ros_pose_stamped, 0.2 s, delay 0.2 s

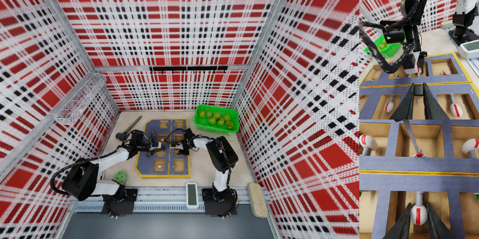R 282 -52 31, 0 62 -79, 100 2 1, 28. L 251 48 150, 12 -91 -39, -97 -2 -26, 16. Camera -123 -76 892, 65 1 -76, 0 -100 -1
right_pose: {position: {x: 0.2821, y: -0.0517, z: 0.0309}, orientation: {x: -0.660, y: -0.677, z: -0.233, w: 0.228}}
right_gripper: {position: 0.0278}
left_pose: {position: {x: 0.2512, y: 0.0484, z: 0.1499}, orientation: {x: 0.541, y: -0.633, z: 0.464, w: 0.302}}
left_gripper: {position: 0.0155}

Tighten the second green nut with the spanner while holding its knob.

right_pose: {position: {x: 0.2823, y: -0.0518, z: 0.0315}, orientation: {x: -0.667, y: -0.669, z: -0.231, w: 0.232}}
right_gripper: {position: 0.0000}
left_pose: {position: {x: 0.2488, y: 0.0523, z: 0.1425}, orientation: {x: 0.545, y: -0.635, z: 0.445, w: 0.319}}
left_gripper: {position: 0.0000}
